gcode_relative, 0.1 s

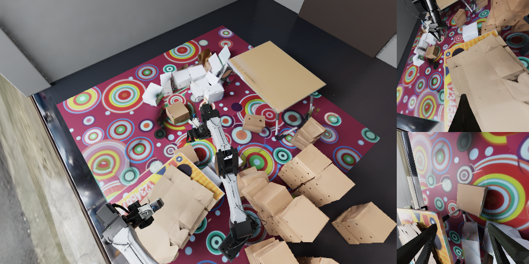R 489 -353 232, 31 40 -87, -22 -86 -47, 90. L 347 37 369, 12 -75 -65, -91 17 -37, 0. Camera 85 36 1260, 35 -37 -86, -72 -69 0

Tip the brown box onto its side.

T1 G91 G1 X-0.8 Y0.4 Z-7.1 A0.2 B0.4 C-0.2 S90.0
